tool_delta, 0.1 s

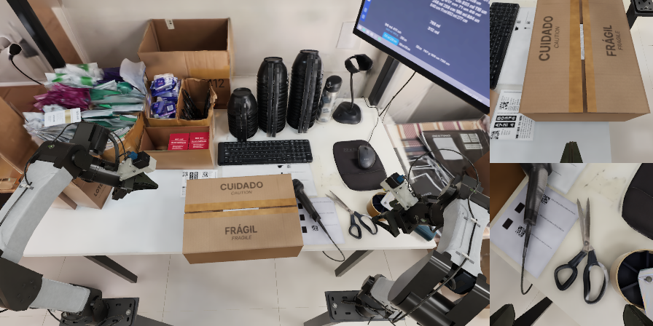R 392 749 326, -42 81 40, 79 11 60, 84. L -252 651 361, 76 65 4, 7 -2 -100, 0. Camera 911, -1 83 55, 100 1 0

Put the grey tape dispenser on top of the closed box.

R483531495502510490505 L500500500
